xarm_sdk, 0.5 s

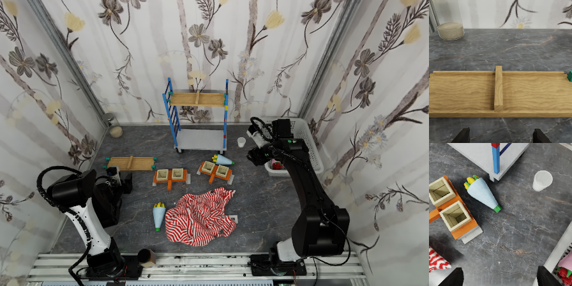R 372 -238 217, 50 35 -79, 58 -82 0, 59. L 378 367 36, 97 -2 -26, -2 -100 2, 54. Camera -123 -67 891, 63 0 -77, -1 -100 0
right.set_servo_cartesian([372.3, -237.7, 216.6, -179.9, -37.7, 35.2])
right.set_gripper_position(527)
left.set_servo_cartesian([377.9, 367.2, 36.1, 176.6, -75.2, 2.3])
left.set_gripper_position(484)

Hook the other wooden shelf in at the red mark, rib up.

right.set_servo_cartesian([372.2, -238.0, 216.8, -179.9, -37.7, 35.2])
right.set_gripper_position(535)
left.set_servo_cartesian([425.5, 374.9, 39.3, 178.2, -76.1, 1.8])
left.set_gripper_position(488)
